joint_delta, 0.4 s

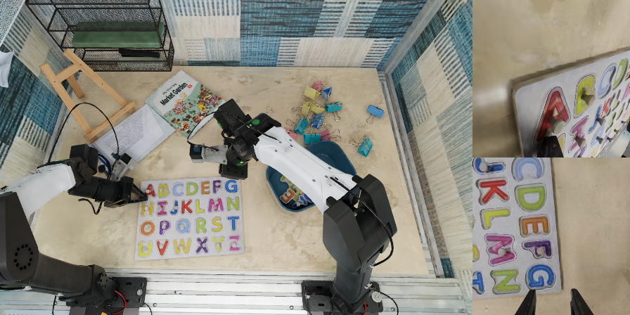R joints 38 114 93 -55 -17 -49, 312 3 93, -1 37 -93, 100 -2 -2, 28. L joints 11 97 47 -45 39 9, 249 244 18, 3 -64 -77, 6 -77 64, 0. Camera 47 -41 791, 40 2 -92, 2 -100 -1

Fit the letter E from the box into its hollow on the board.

R416426484328474299501 L500507491508462493500
